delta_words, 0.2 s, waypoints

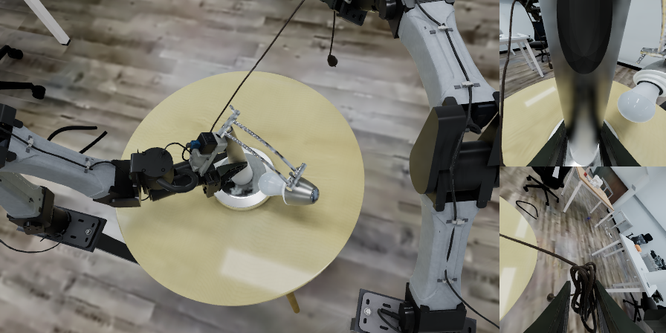R 94 513 614, -59 42 69, 37 -62 70, 34. L -108 657 322, 87 27 41, 42 2 -91, 39. Camera 774, -11 90 41, 99 13 0

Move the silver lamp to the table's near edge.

R right 24 down 2 away 17 tipaway 1 cw 4 tipright 4 close 28 L right 2 up 32 near 12 tipaway 1 cw 16 tipright 4 close 16
